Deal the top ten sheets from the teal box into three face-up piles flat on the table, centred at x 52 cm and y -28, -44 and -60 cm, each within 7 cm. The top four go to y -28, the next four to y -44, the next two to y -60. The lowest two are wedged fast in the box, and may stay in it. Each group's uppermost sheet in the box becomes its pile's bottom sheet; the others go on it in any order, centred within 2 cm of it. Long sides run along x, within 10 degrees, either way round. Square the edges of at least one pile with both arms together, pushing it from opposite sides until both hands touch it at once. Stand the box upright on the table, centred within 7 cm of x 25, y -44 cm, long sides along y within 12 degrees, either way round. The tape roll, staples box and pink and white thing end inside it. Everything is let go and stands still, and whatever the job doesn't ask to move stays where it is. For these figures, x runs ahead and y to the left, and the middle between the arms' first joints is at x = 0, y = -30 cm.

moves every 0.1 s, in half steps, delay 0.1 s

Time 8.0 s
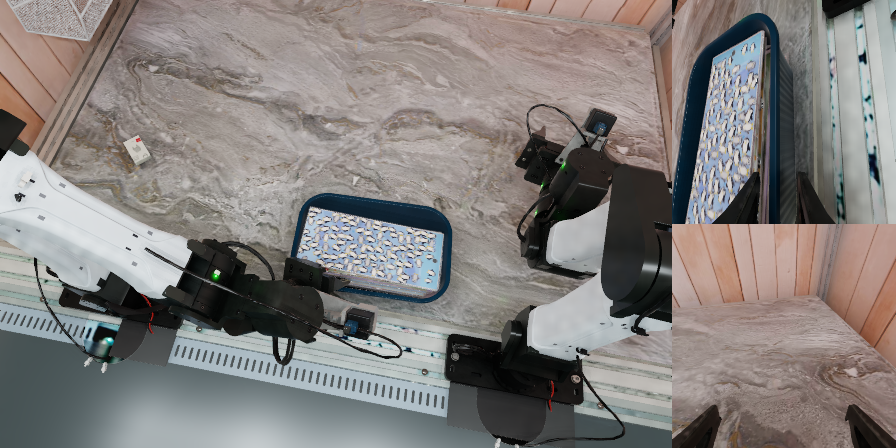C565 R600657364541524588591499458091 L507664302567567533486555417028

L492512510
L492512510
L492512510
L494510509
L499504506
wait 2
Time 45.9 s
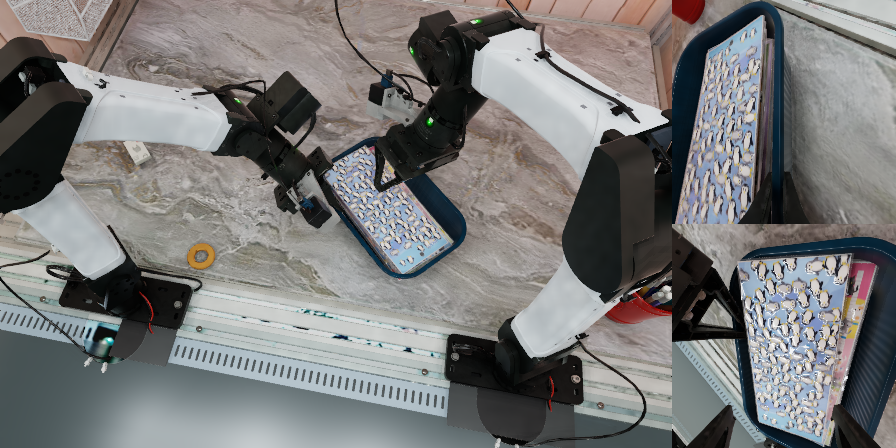C565 R524652340465593485576537554077 L506666334566569471428547449007

R503524516511500473500 L494514501497494507494
R505524515509500476500 L494514501497494507494
R506522517511502475500 L494514501499494506494
R508516519512502479500 L494514501499494506494
R508510519511502485500 L494514501497494507494
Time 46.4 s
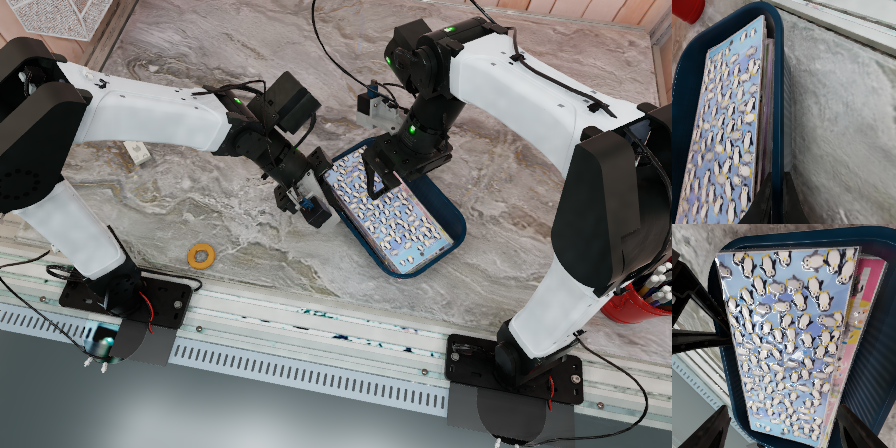C565 R523655340475596485577529556077 L506666334566569471428547449007

R508504521510504490500 L495514503497494507494
R508502519511504492500 L494514501499494506494
R508502519509502492500 L494514501499494506494
R508504519509502492500 L494514501497494507494
R508504517509502492500 L494514501499494506494
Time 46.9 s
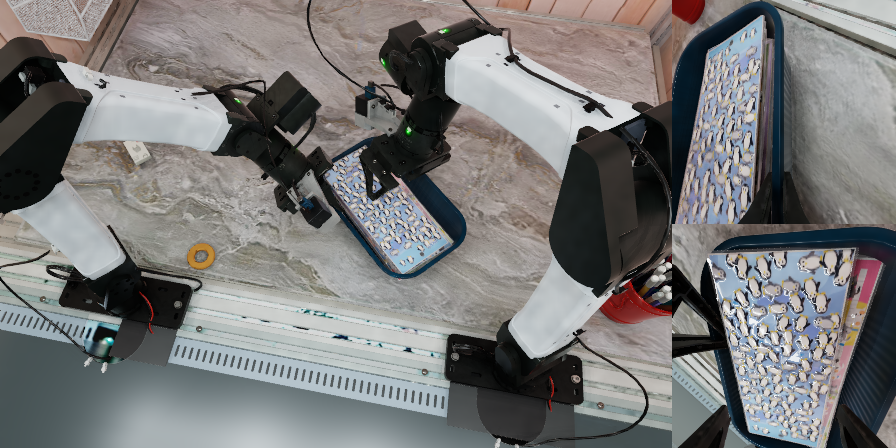C565 R523656340477596486578527556077 L506666334566569471428547449007

R508504517509502492500 L495514503499494506494
R507504515509502492500 L494514501499494506494
R507504515509502492500 L494514501497494507494
R507504515509502492500 L494514501497494507494
R507504515509502492500 L494514501499494506494
R507504515509502492500 L494514501499494506494
R507502513507502494500 L494514501497494507494
R504502509505500497500 L495514503499494506494
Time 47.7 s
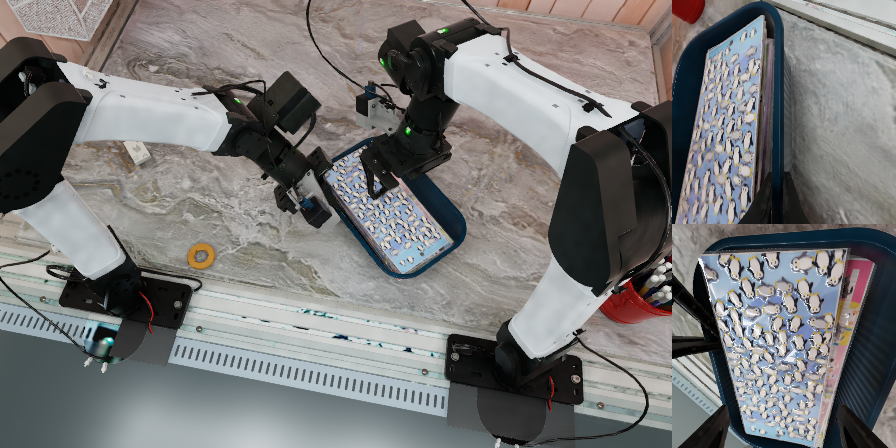C565 R524656341480597488579523556077 L506666334566569471428547449007

R503500505 L494514501499494506494
R501500504 L494514501497494507494
L494514501497494507494
L494514501499494506494
R500512500499500496500 L494514501498494509494
R498522498499498494500 L494514501496494509494
R497530496497498495500 L494514501496494511494
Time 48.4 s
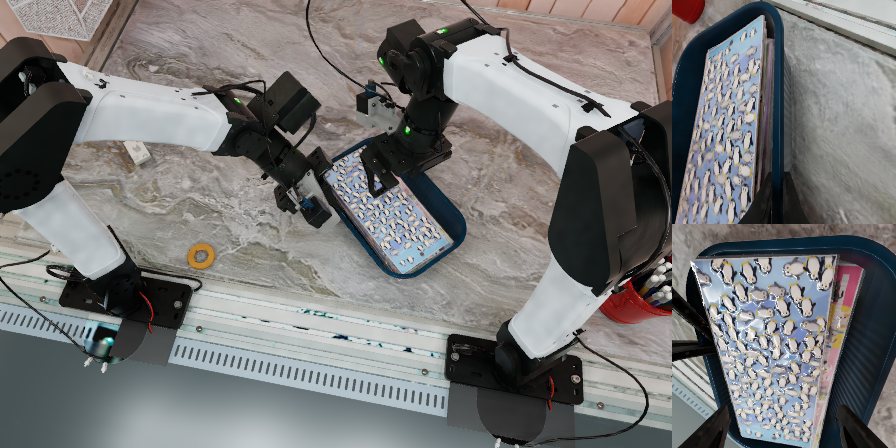C565 R524656342481598490579522557077 L506666334566569471428547449007

R497532495497498495500 L494514501496494511494
R500530492497500495500 L494516501496494511494
R502530491495500495500 L494516501496494509494
R504528491495500495500 L494514501496494509494
R505530493495500495500 L494516501496494509494
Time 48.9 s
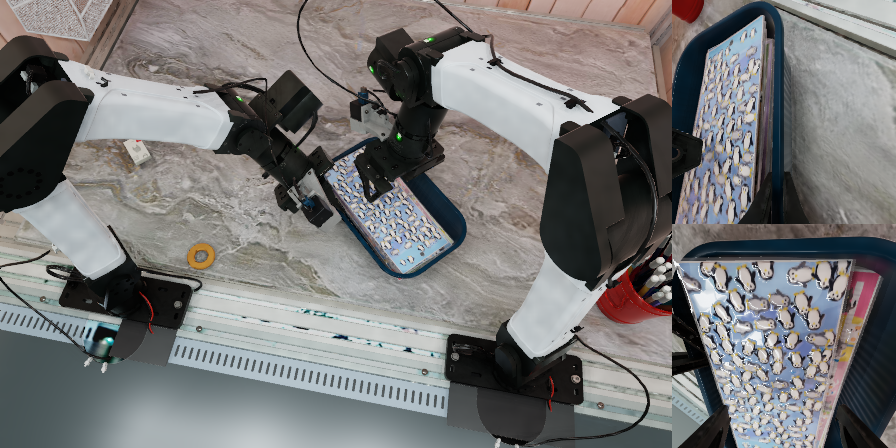C565 R523661342483598489579520558077 L506666334565570470428546449007

R504528491495500495500 L494516501498494509494
R504522491495500497500 L492516502498494509494
R504516491 L492516502498494509494
R506514491 L492516502498494509494
R506512489 L494516501498494509494
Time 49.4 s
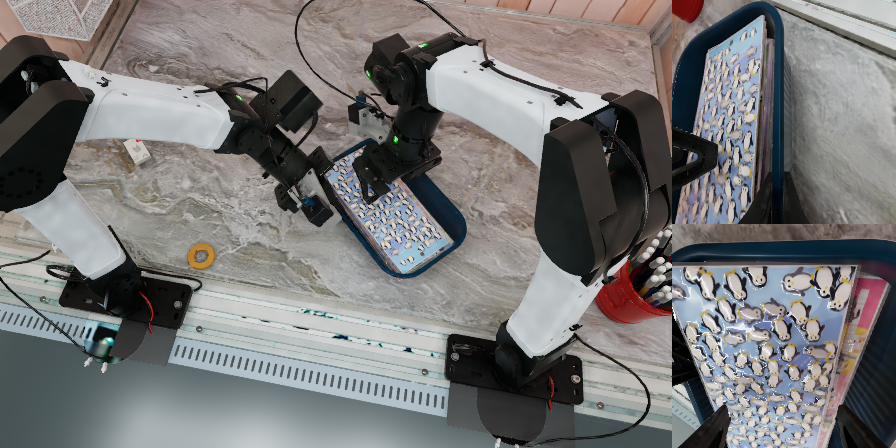C565 R522663343484598489579520558077 L506666334565570470427546448007

R506512489 L494516501498494509494
R506512489 L492516502498494509494
R506510489 L494516501498494509494
R506510489 L492516502498494509494
R506510489 L492516502498494509494
R506510489 L492516502498494509494
R506510491 L494516501498494509494
R504508491 L494516501498494509494
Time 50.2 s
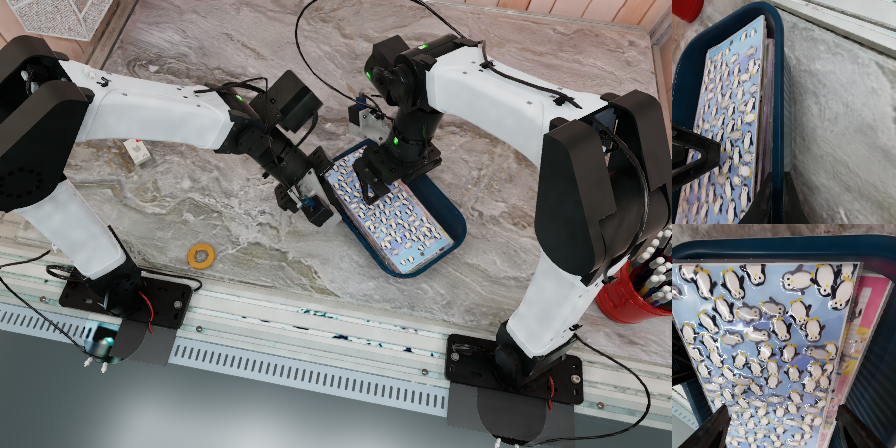C565 R523664342484598488579520558077 L506666334565570470427546448007

R503504495 L492516502498494509494
R503504495 L492516502498494509494
R503504495 L492516502498494509494
R503504495 L494516501498494509494
R503504495 L494516501498494509494
R501504496 L494516501498494509494
R502502498 L492516502498494509494
L494516501498494509494
L492516502498494509494
R499506496 L492516502498494509494
R497508496500500498500 L494516501498494509494
R492508491 L494516501498494509494
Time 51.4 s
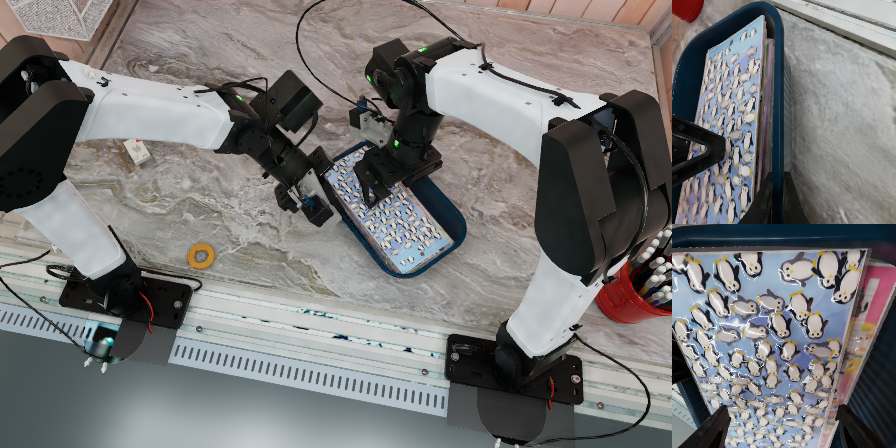C565 R523664341484598487579520557077 L506666334565570470427546448007

R488506490 L492516502498494509494
R488506490502500498500 L492516502498494509494
R488502490 L494516501498494509494
R487502488 L492516502498494509494
R487500486 L494516501498494509494
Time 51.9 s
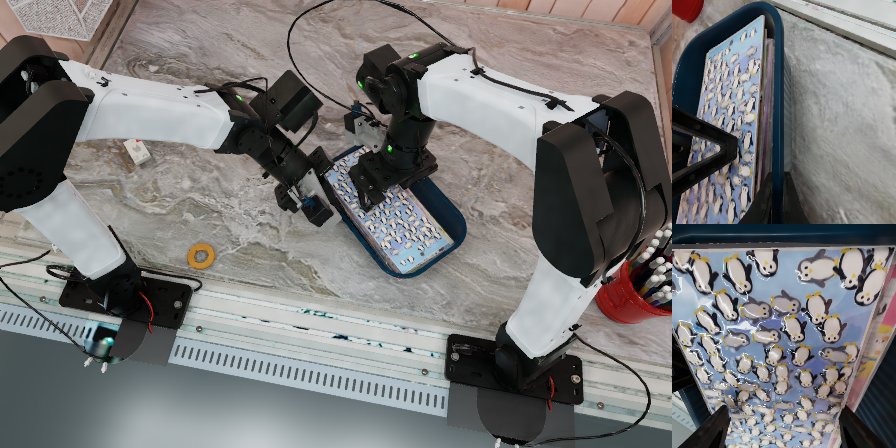C565 R521665340487599489580517558078 L506666334565570470427546448007

R487500488 L494516501498494509494
R489498488 L492516502498494509494
R489498488 L492516502498494509494
R489498486 L492516502498494509494
R489498488 L494516501498494509494
R489498488 L494516501498494509494
R489498488 L492516502498494509494
R489498488 L492516502498494509494
R489498488 L492516502498494509494
R489498488 L494516501498494509494
R489498488 L494516501498494509494
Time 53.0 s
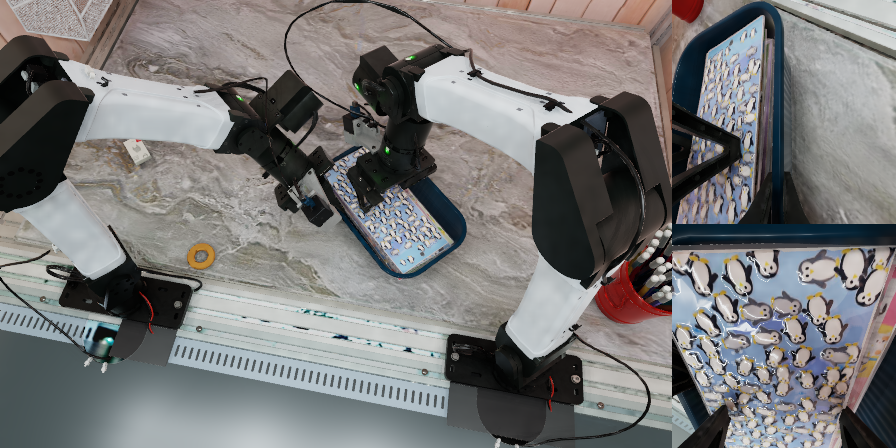C565 R521665340488599490580516557078 L506666334565570470427546448007

R489498488 L494516501498494509494
R485496487496498503500 L494516501498494509494
R482494483498498500500 L494516501498494509494
R480490484500498500500 L494516501498494509494
R478484482500498500500 L494516501498494509494
R478478482500498500500 L494516501498492509494
R478472484 L496514503497492507494
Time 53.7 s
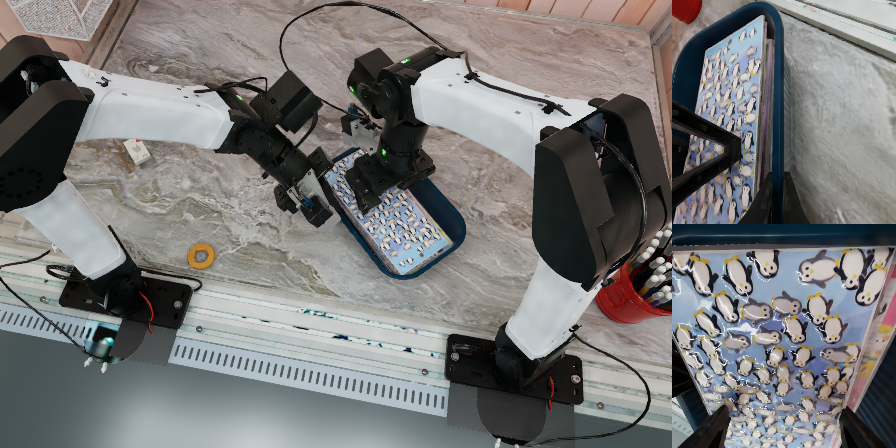C565 R521665339491599492581512557078 L506666334565570469427545449007

R479466486 L497514505497492507494
R479460486 L497514507499492506494
R479462488499498506500 L500512508499492506494
R480464490500498508500 L500512510499490506494
R480468492500498508500 L500512510499490506494
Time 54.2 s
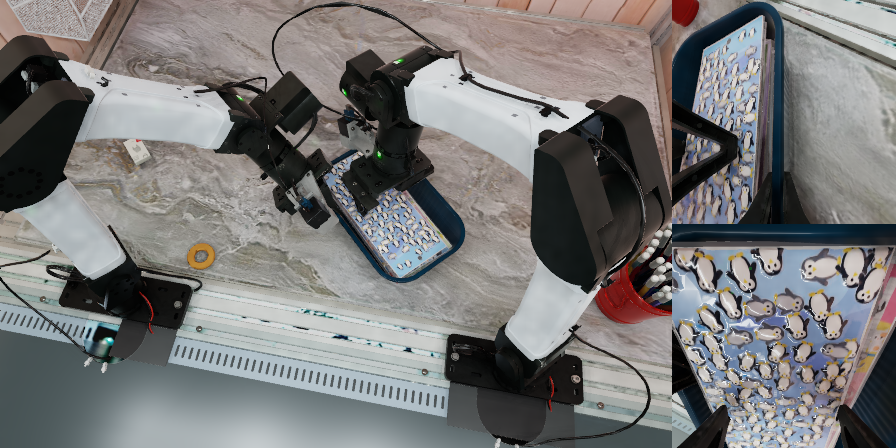C565 R521664338495600492581509558078 L505666333564570467426544449007

R480468494498498511500 L500512510499490506494
R480468494498498511500 L500512510499490506494
R480468494498498511500 L500512510501490506494
R480470494500498510500 L500512510501490506494
R488474500501498506500 L500512510499490506494
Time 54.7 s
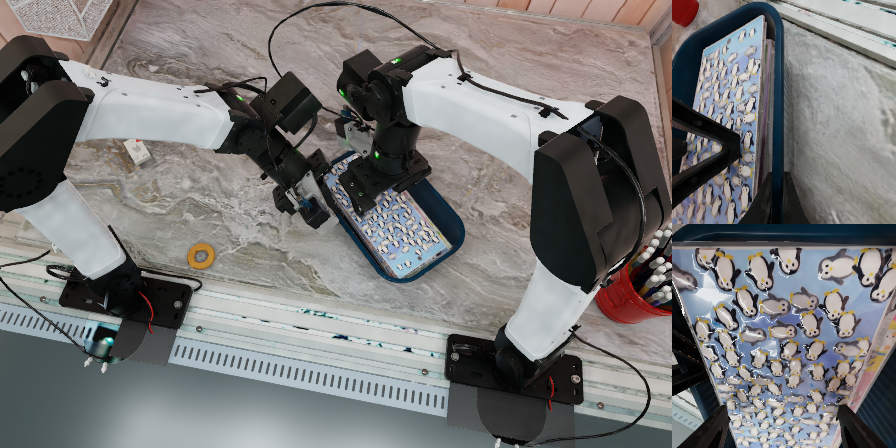C565 R519663337493599490581512558078 L505666333564570467426544449008

R497476507 L500512510499490506494
R500476508 L500512510501490506494
R500476510 L500512510501490506494
R500478510505500503500 L500512510501490506494
R500478510507500503500 L500512512501490506494
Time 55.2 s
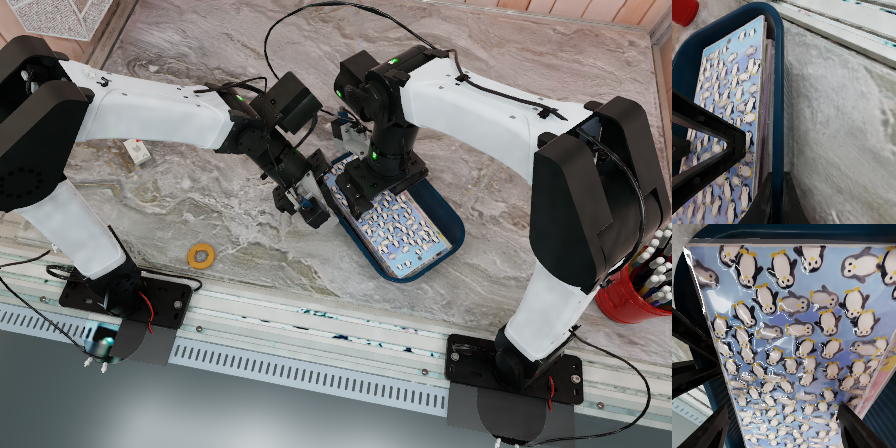C565 R518662336491599489580514558078 L505666333564570467426544449008

R500478510507500503500 L500512510501490506494
R500478510507500503500 L500512510501490506494
R500478510507500503500 L500512510501490506494
R500478512507500503500 L500512510501490506494
R500478512507500503500 L500512510501490506494
R500480510507500503500 L500512510501490506494
R502480510 L500512510501490506494
R502480510 L500512510501490506494
R502482510 L500512510501490506494
R502482510 L500512510501490506494
R502482510 L500512510501490506494
R502482510 L500512510501490506494
R502482510 L500512510501490506494
R502482510 L500512510501490506494
R502484510 L500512510501490506494
R501488506 L500512510501490506494
R503496504 L500512510501490506494
L500512510501490506494
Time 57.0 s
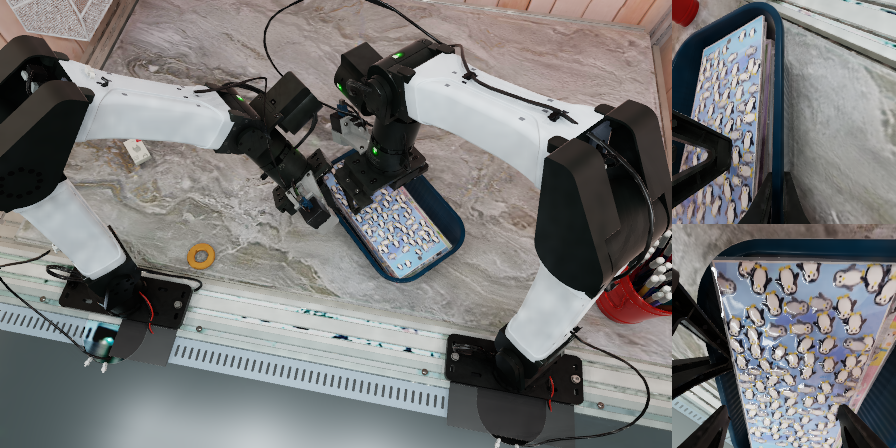C565 R517660337489599491580514559078 L505666333564570467426544449008

L500512510501490506494
L500512510501490506494
R522500479503502493507 L500512510500490508494
R539498461504504491507 L500512510498490509494
R550498447504504491505 L500512510498490511494
R546502456504506491500 L500512510498490511494
R535512462504504489505 L500514510498490511494
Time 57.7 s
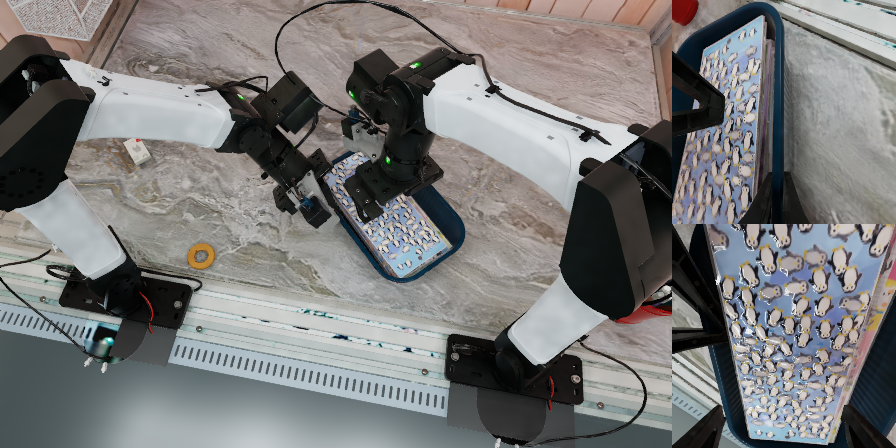C565 R522657332491599494580511558085 L505666333563570467426543449008

R528520466501504485500 L500514510498490511494
R524522468501502485500 L498514511498490511494
R521518475503502487500 L498514509498492511494
R520516479504504489500 L498514509498492509494
R518516480504504491500 L498514509498492509494
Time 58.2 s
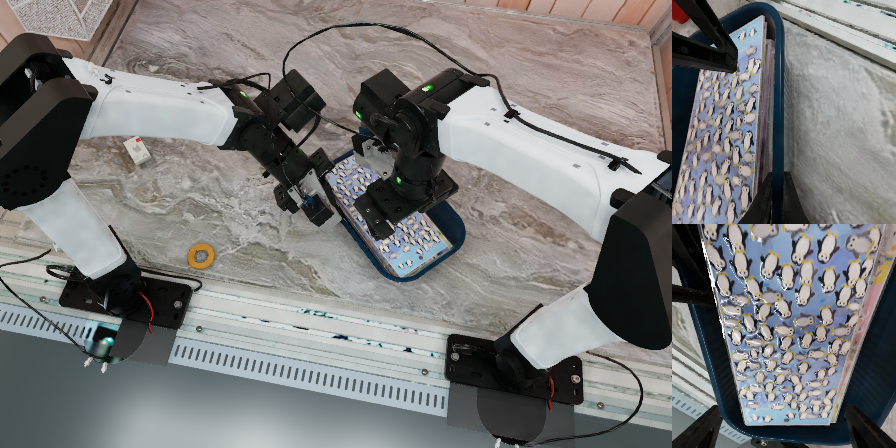C565 R527658326496600497581505558089 L505666333562571466425541448008

R517516482502504491500 L498514509498492509494
R517518482502502491500 L498514509498492511494
R513516485502502491500 L498514509498492511494
R510516490503502493500 L498514509498492509494
R507514494501502494500 L498514509500490508494
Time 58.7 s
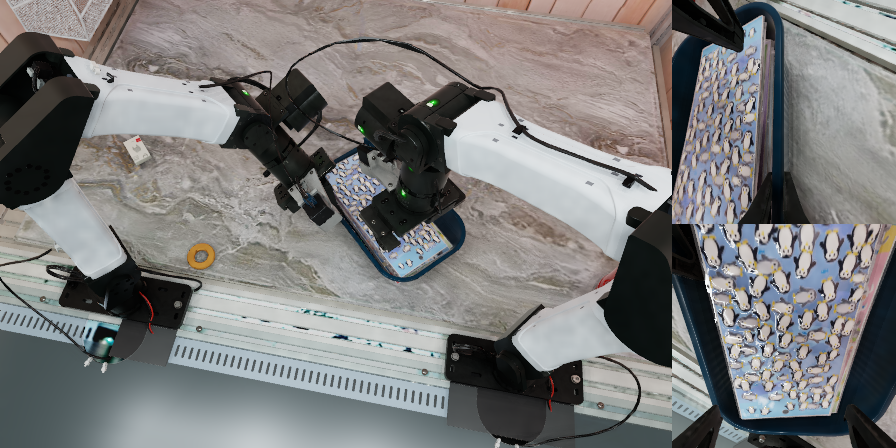C565 R529658323499600499581501558089 L505666333562571466425540448008

R507514496 L498514509500490508494
R505514497 L498514509500492508494
R505514497 L498514509500490508494
R505514497 L498514509500490508494
R504514497 L498514509500490508494
R504514497 L498514509500490508494
R504514497 L498514509500490508494
R504514497 L498514509500490508494
R504514497 L498514509500490508494
R504514497 L498514509500490508494
R504510499 L498514509500490508494
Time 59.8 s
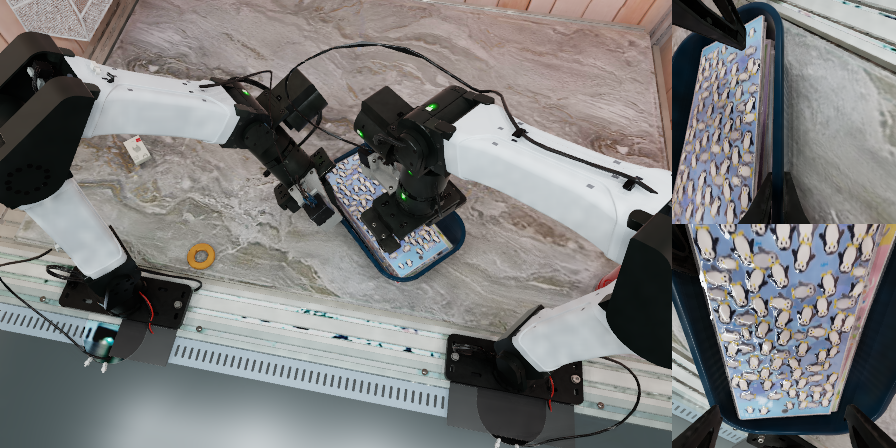C565 R530659322501600499582500558089 L505666333562571466425540448008

R502506500 L498514509500490508494
R502506500 L498514509500490508494
R502506500 L498514509500490508494
R502506500 L498514509500490508494
R500504500 L498514509500490508494
R500504500 L498514509500490508494
R502504500 L498514509500490508494
R500504500 L498514509500490508494
R500504500 L498514509500490508494
R500504500 L498514509500490508494
R500504500 L498514509500490508494
R500504500 L498514509500490508494
R498512498502500498500 L498514509500490508494
R497518496 L498514509500490508494
R495522497503500495500 L498514509500490508494
R498516500 L498514509500490508494
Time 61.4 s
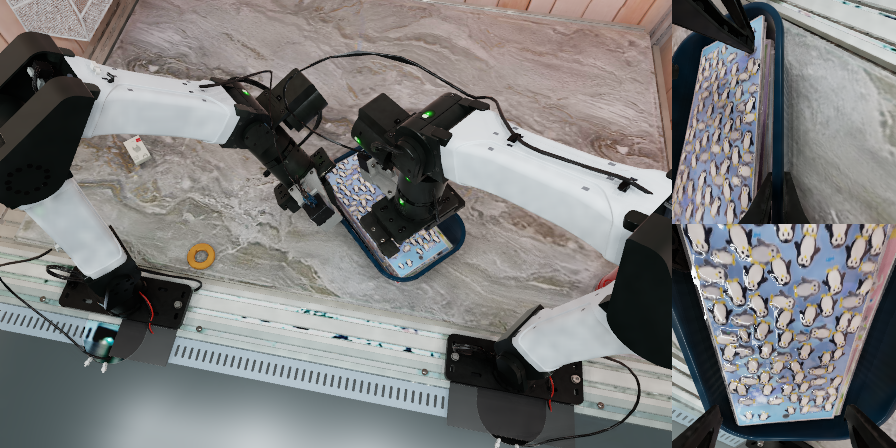C565 R529661322502600500581498558089 L505666333562571466425540448008

R498516502 L498514509500490508494
R501518504 L498514509500490508494
R500522502501502496500 L498514509500490508494
R500520502 L498514509500490508494
R498514502 L498514509500490508494
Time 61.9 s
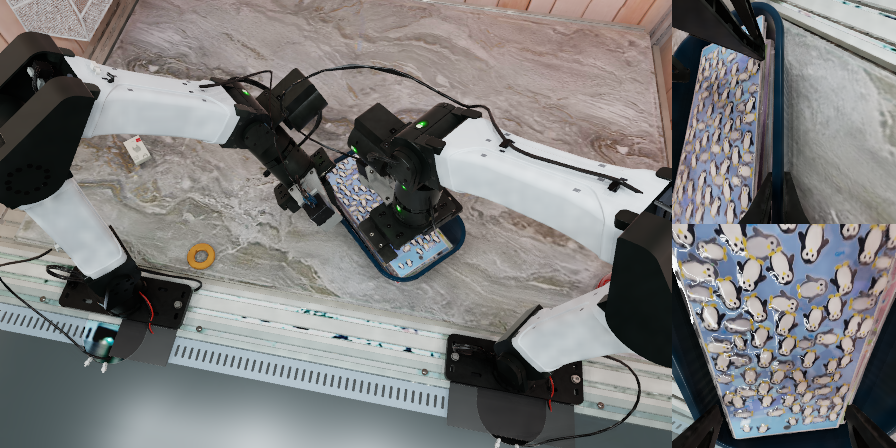C565 R529664322504600501582496558089 L505666333562571466425540448008

R500508502 L498514509500490508494
R500504502 L498514509500490508494
R500504500 L498514509500490508494
R502504500 L498514509500490508494
R502504500 L498514509500490508494
R502504500 L498514509500490508494
R502504500 L498514509500490508494
R502504500 L498514509500490508494
R502504500 L498514509500490508494
L498514509500490508494
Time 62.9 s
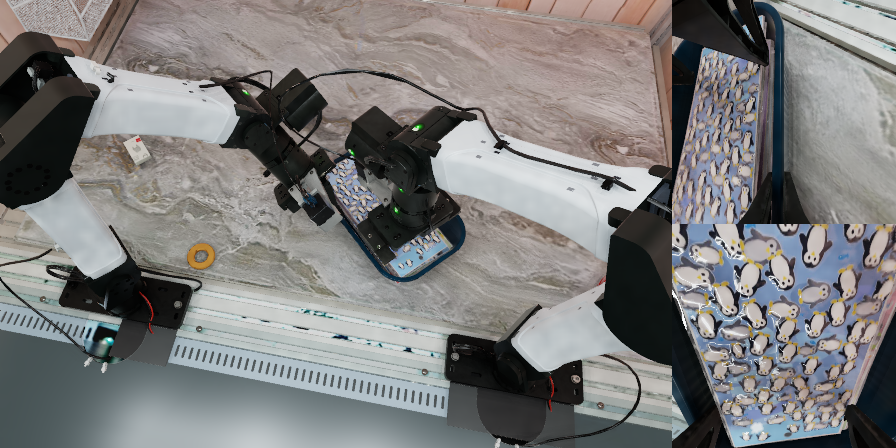C565 R529665322505600501582496557089 L505666333562571466425540448008

L498514509500490508494
L498514509500490508494
R505500503 L498514509500490508494
R509500506 L498514509500490508494
R512500508 L498514509500492508494
R512500510 L498514509500490508494
R510500508 L498514509500490508494
R510498508 L498514509500492508494
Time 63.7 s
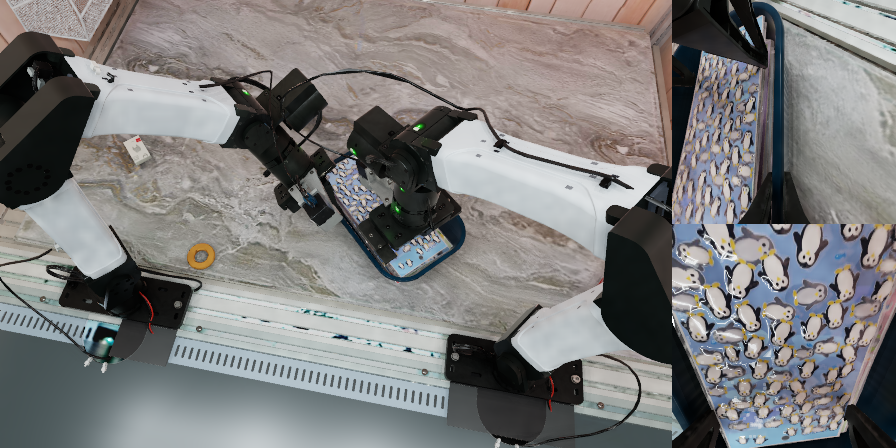C565 R530665322504600501582496557090 L505666333562571466425540448008

R507498507 L498514509500492508494
R507498507 L498514509500492508494
R507498507 L498514509500492508494
R507498507 L498514509500492508494
R507498507 L498514509500492508494
R507498507 L495514507500492508494
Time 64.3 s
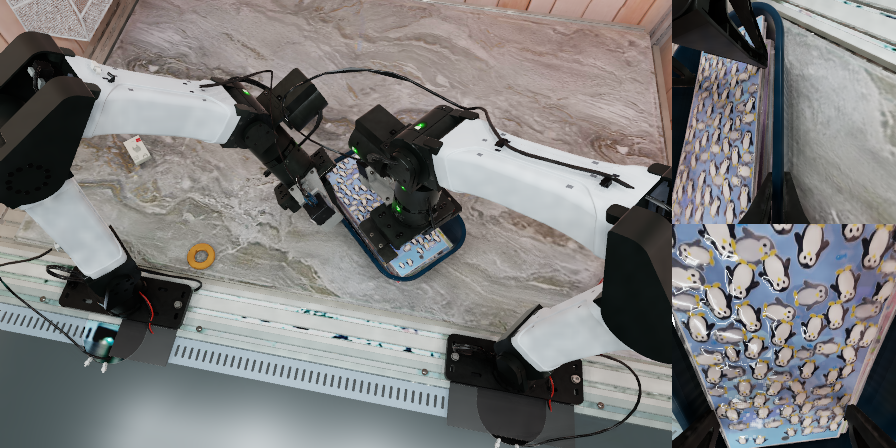C565 R530665323504600501582496558090 L506666333562571466425540447008

R507498505 L495514507500492508494
R505498503 L495514507499492506494
R505498503 L495514507499492506494
R505498503 L495514505501492506494
R504498501 L495514505501494506494
R504498501 L495514505499494506494
L495514505499494506494
R502498502 L495514505501494506494
R502498502 L495514505501494506494
L495514505499494506494
L495514505499494506494
L495514505499494506494
L495514503501494506494
L495514503501494506494
L495514505499494506494
L495514505499494506494
R502494502 L495514505501494506494
R504488501 L495514503501494506494
R503478504 L495514505499494506494
R501470504 L495514505501494506494
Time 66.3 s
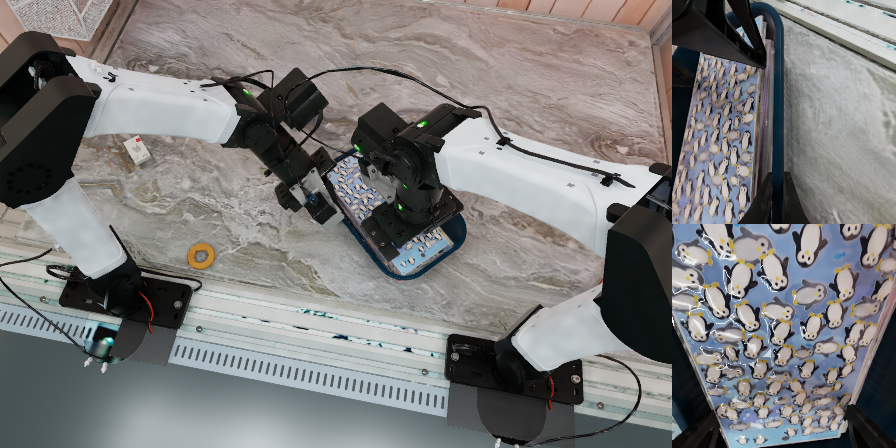C565 R530665323504600501582496558090 L506666333562571466425540447008

R482464524498500502500 L495514505501494506494
R463466536497500507500 L495514505499494506494
R453474540496498509500 L495514505499494506494
R457490531493498507500 L495514505501494506494
R464498522491498506500 L495514503501494506494
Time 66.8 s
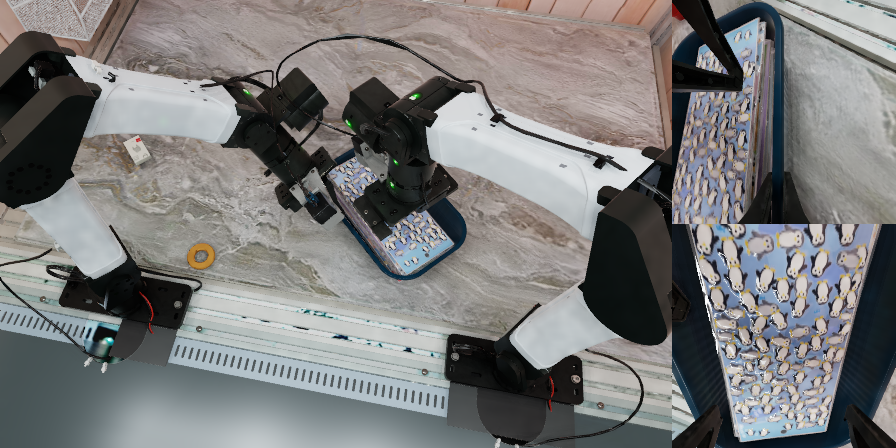C565 R527660331505600504582493557090 L506666333562571466425540447008

R467500519491498506500 L495514505501494506494
R469500517493498507500 L495514505499494506494
R472498512493498507500 L495514505499494506494
R471498510493498507500 L495514505501494506494
R471498510493498507500 L495514505501494506494
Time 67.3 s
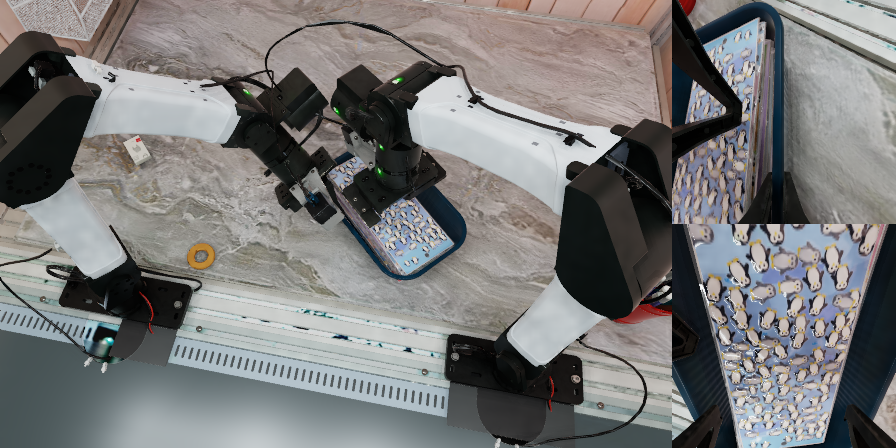C565 R524660335506600503582493557090 L506666333562571466425540447008

R471500510493498507500 L495514505501494506494
R473500508493498507500 L495514505501494506494
R476500503493498507500 L495514505501494506494
R479500498493498507500 L495514505501494506494
R483500495493498507500 L495514505499494506494
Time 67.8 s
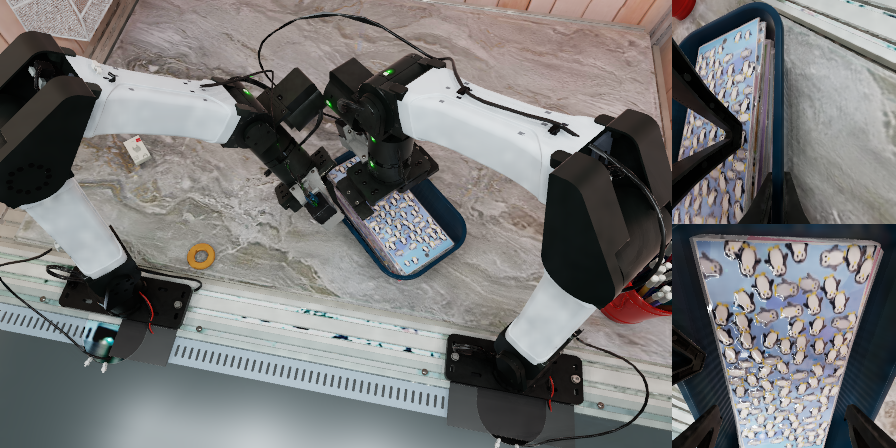C565 R522661337506600503582493557090 L506666333562571466425540447008

R483498495493498507500 L495514505499494506494
R483498495493498507500 L495514505501494506494
R483498495493498507500 L495514505501494506494
R483498495493498507500 L495514505501494506494
R483498495493498507500 L495514505499494506494
R483500495493498507500 L495514505501494506494
R489502494495498505500 L495514505501494506494
R493502495 L495514505501494506494
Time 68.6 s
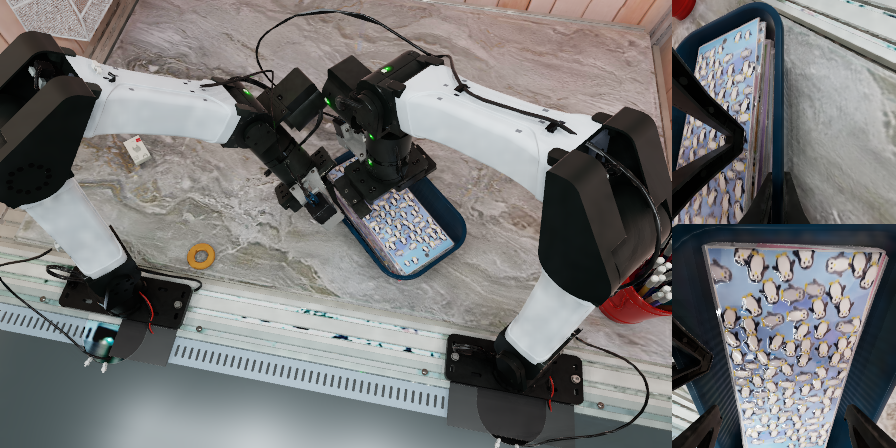C565 R521660337504600501582496557090 L506666333562571466425540447008

R495500497 L495514505499494506494
R495500497 L495514505501494506494
R495500497 L495514505501494506494
R496500499 L495514505501494506494
R496500499 L495514505499494506494
R496500499 L495514505501494506494
R496500499 L495514505501494506494
R496500499 L495514505501494506494
R496500499 L495514505499494506494
L495514505499494506494
L495514505501494506494
L495514505501494506494
L495514505499494506494
R513498503494500509500 L495514505501494506494
R526498509491500514500 L495514505501494506494
R535496511489500517500 L495514505501494506494
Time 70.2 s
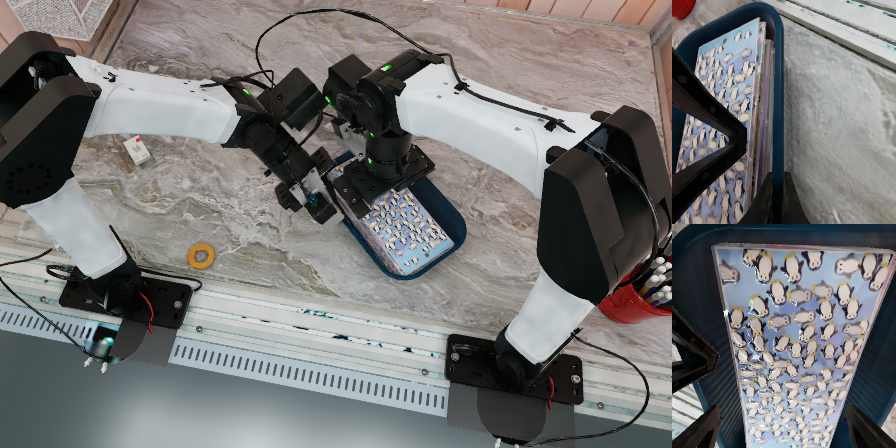C565 R522660338501600498582501557090 L506666333562571466425540447008

R525504503493498514500 L495514505501494506494
R513512491494494509500 L495514505499494506494
R506518489496494509500 L495514505501494506494
R503516493498496509500 L495514505499494506494
R502516498501498506500 L495514505499494506494
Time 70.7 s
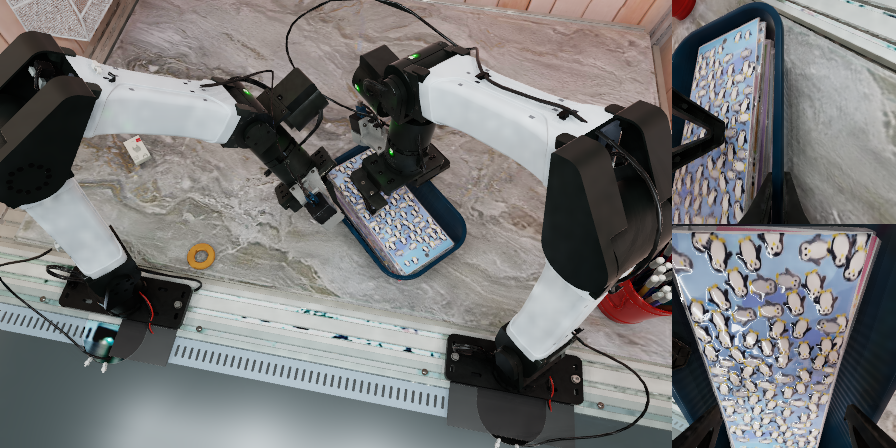C565 R526663339496600493582507557090 L506666333562571466425540447008

R500516498 L495514505501494506494
R500518498 L495514505501494506494
R500516498 L495514505501494506494
R498510498 L495514505499494506494
R499508496 L495514505499494506494
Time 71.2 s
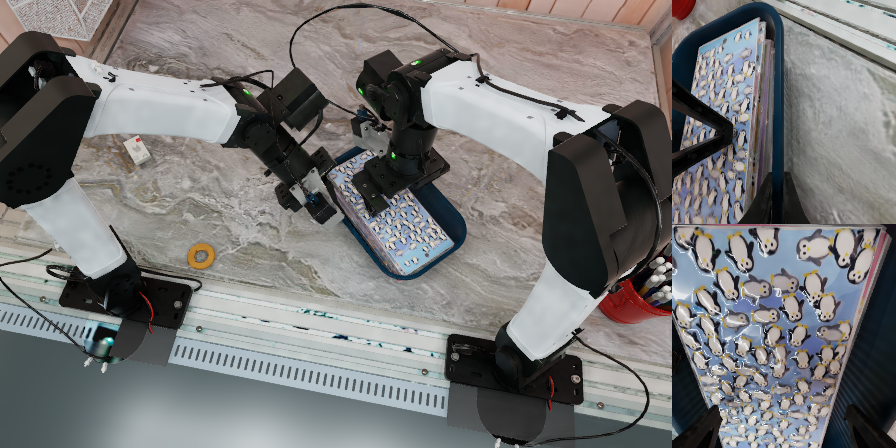C565 R526665339495600494582508557090 L506666333562571466425540447008

R499506496 L495514505501494506494
R501508494 L495514505501494506494
R501506494 L495514505501494506494
R501506494 L495514505499494506494
R501506494 L495514505501494506494
R501506494 L495514505501494506494
R501506494 L495514505499494506494
R501506494 L495514505501494506494
R501506494 L495514505501494506494
R501504496 L495514505501494506494
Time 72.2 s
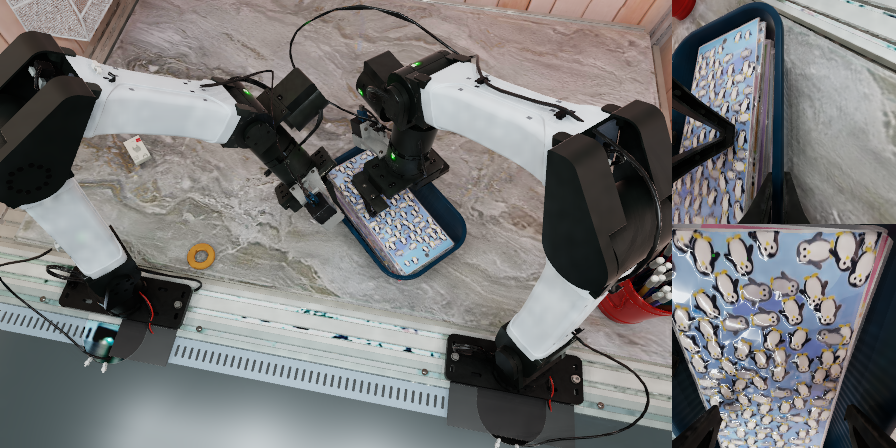C565 R526665339495600494582508557090 L506666333562571466425540447008

L495514505501494506494
L495514505501494506494
L495514505501494506494
L495514505501494506494
L495514505499494506494
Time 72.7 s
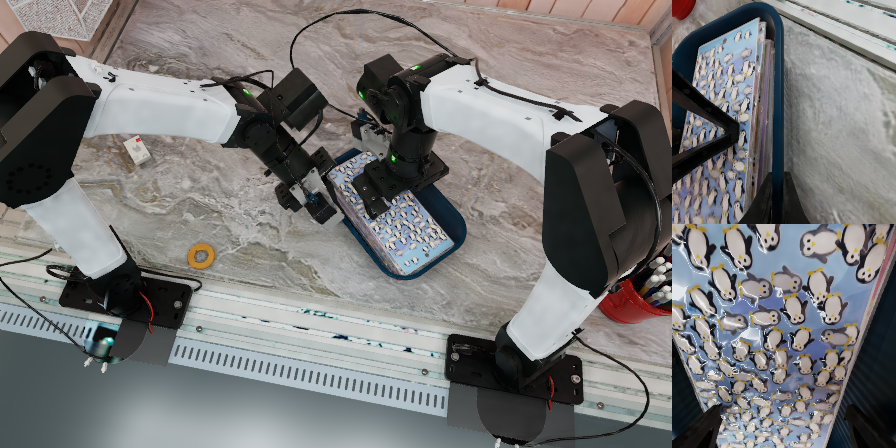C565 R526666339494600493581508557090 L506666333562571466425540447008

L495514505501494506494
L495514505501494506494
L495514505501494506494
L495514505501494506494
L495514505501494506494
L495514505501494506494
L495514505501494506494
L495514505501494506494
R495498497 L495514505499494506494
R493498495500498500500 L495514505501494506494
R490498492500496500500 L495514505501494506494
R488498492500496500500 L495514505501494506494
R485498489500494500500 L495514505501494506494
R483500487498494500500 L495514505499494506494
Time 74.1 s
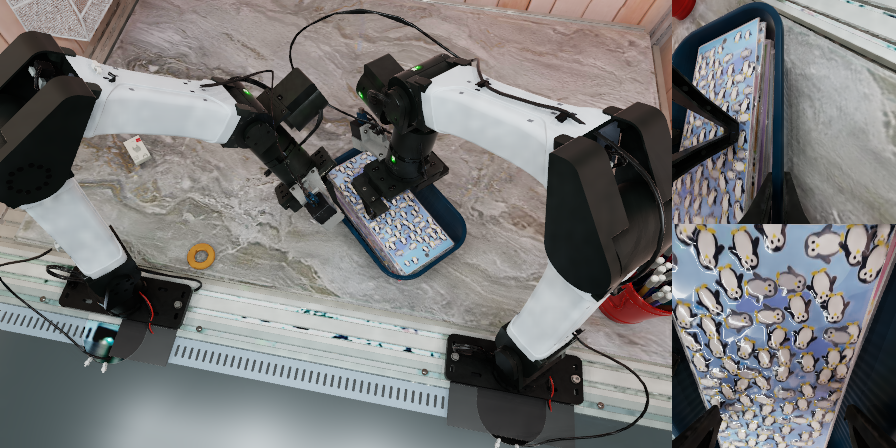C565 R525666338494600494581508558090 L506666333562571466425540447008

R488500490 L495514505501494506494
R493500493 L495514505501494506494
R495500495 L495514505501494506494
R495500495 L495514505501494506494
R495500495 L495514505501494506494
R495500495 L495514505501494506494
R495500497 L495514505501494506494
R495500497 L495514505501494506494
R495500497 L495514505501494506494
R495500497 L495514505499494506494
R495500497 L495514505501494506494
R495500497 L495514505501494506494
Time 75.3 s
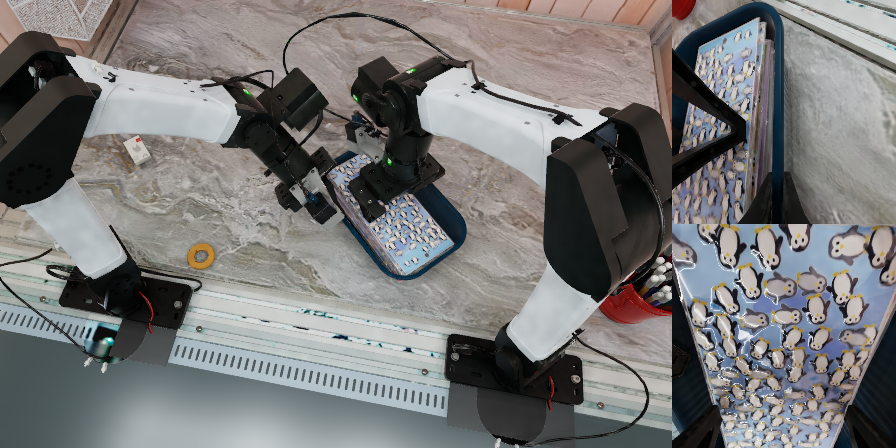C565 R524665337494600494580508560090 L506666333562571466425540447008

R495500497 L495514505501494506494
R495500497 L495514505501494506494
R495500497 L495514505501494506494
R495500497 L495514505501494506494
R495500497 L495514505501494506494
R495500497 L495514505501494506494
R496500499 L495514505501494506494
R496500499 L495514505501494506494
R496500499 L495514505501494506494
R496502499 L495514505501494506494
R496502499 L495514505501494506494
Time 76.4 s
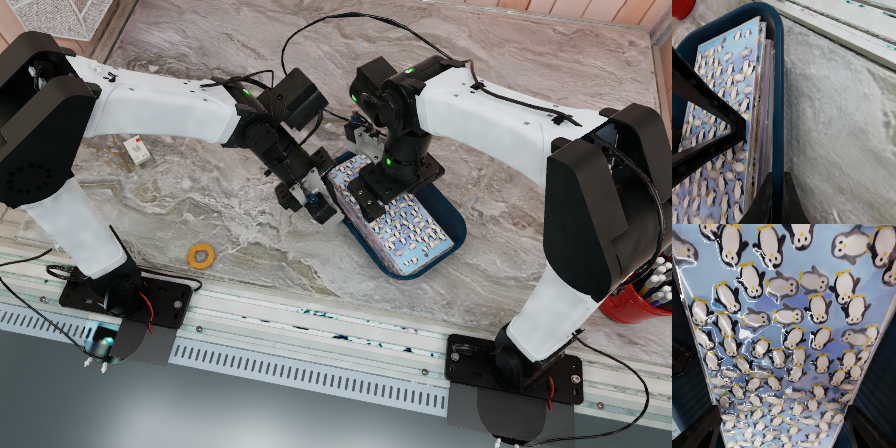C565 R524665337495600494579508560090 L506666333562571466425540447008

R498502498 L495514505501494506494
R496502499 L495514505501494506494
R496502499504504497500 L497514507501494506494
R494502499507508493500 L500514508501494506494
R494500499508508490500 L500514508501494506494
R494500499508508490500 L500514508501494506494
R494500499508506490495 L500514508501494506494
R494500499508506490495 L500514508501494506494
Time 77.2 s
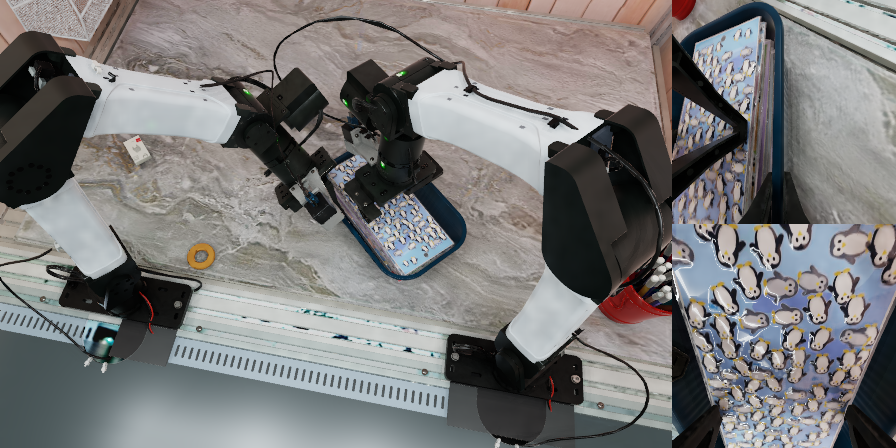C565 R524664337502600498581500559089 L506666333562571466425540447008

R493500497508504490500 L500514508501494506494
R491500496508502490500 L500514508501494506494
R491498496509502492500 L500514508501494506494
R491498496507502493500 L500514508501494506494
R491500498 L500514508501494506494
